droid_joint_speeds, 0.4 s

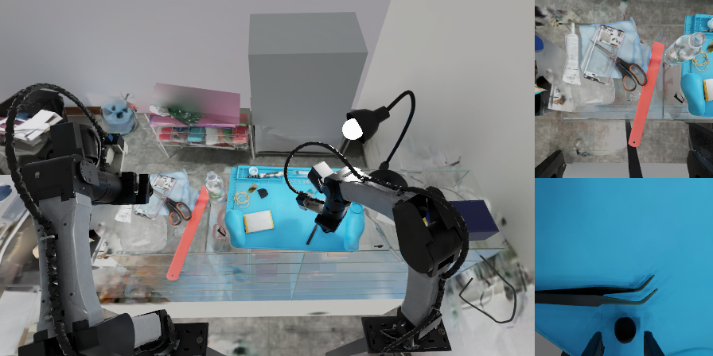R joints 28 112 75 -54 0 -27, 301 -148 25, -3 -1 -100, 82 -58 -2, 31. L joints 13 78 97 -84 7 12, 278 353 301, 44 -1 -90, -1 -100 1, 93. Camera -80 43 888, 55 -1 -84, -3 -100 -1

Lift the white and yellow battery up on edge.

[0.20, 0.21, 0.48, -0.25, 0.00, -0.34, 0.49, 0.00, 0.00, 0.00, 0.00, 0.00, 0.00, 0.00]
